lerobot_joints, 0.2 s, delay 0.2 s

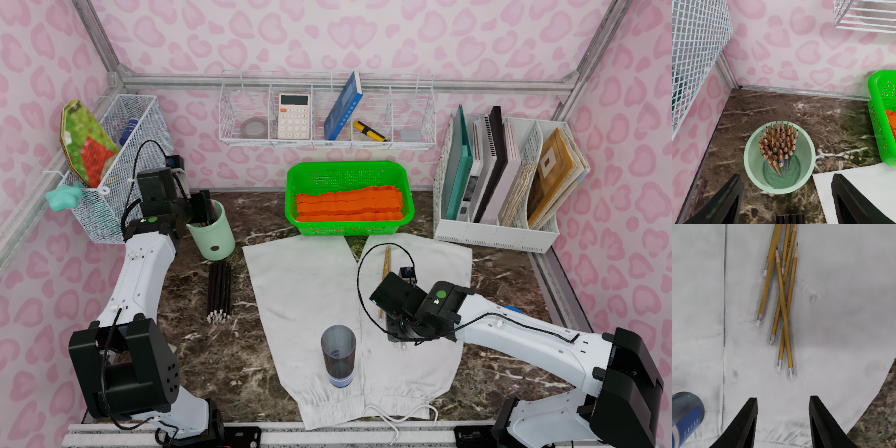R joints 53 80 61 -56 17 49, 210 -106 118, 37 2 -93, 4 -100 -1, 39. L joints 11 88 78 -21 4 2, 465 381 256, 83 9 -55, 11 -99 0, 65. Camera -128 40 876, 64 0 -77, 0 -100 -1
{"right_j1.pos": 53.0, "right_j2.pos": 79.7, "right_j3.pos": 60.8, "right_j4.pos": -56.2, "right_j5.pos": 16.9, "right_j6.pos": 49.2, "right_grip.pos": 42, "left_j1.pos": 10.9, "left_j2.pos": 88.3, "left_j3.pos": 77.5, "left_j4.pos": -21.5, "left_j5.pos": 4.1, "left_j6.pos": 2.2, "left_grip.pos": 70}

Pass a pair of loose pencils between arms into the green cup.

{"right_j1.pos": 52.3, "right_j2.pos": 77.8, "right_j3.pos": 51.4, "right_j4.pos": -47.8, "right_j5.pos": 15.8, "right_j6.pos": 44.6, "right_grip.pos": 24, "left_j1.pos": 9.8, "left_j2.pos": 86.6, "left_j3.pos": 82.7, "left_j4.pos": -31.0, "left_j5.pos": 10.3, "left_j6.pos": 0.2, "left_grip.pos": 71}
